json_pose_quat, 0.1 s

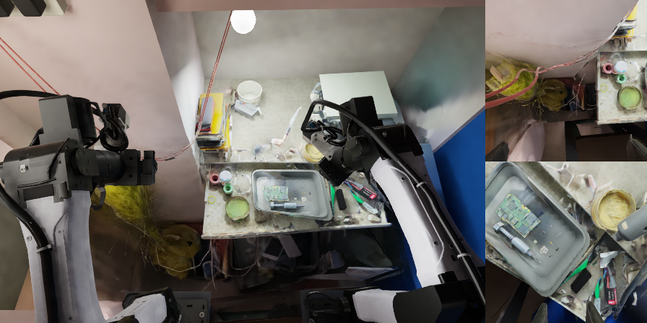R 319 -176 163, 30 12 -95, 66 -75 11, 27. L 272 265 273, 47 -3 -88, -2 -100 2, 92. Camera 6 26 784, 48 1 -88, -1 -100 -2
{"right": {"position": [0.319, -0.176, 0.163], "rotation": [0.001, -0.920, -0.356, -0.163], "gripper": 0.027}, "left": {"position": [0.272, 0.265, 0.273], "rotation": [0.013, 0.970, -0.008, 0.241], "gripper": 0.092}}

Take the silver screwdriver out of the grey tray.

{"right": {"position": [0.314, -0.132, 0.105], "rotation": [-0.021, -0.824, -0.554, -0.114]}}
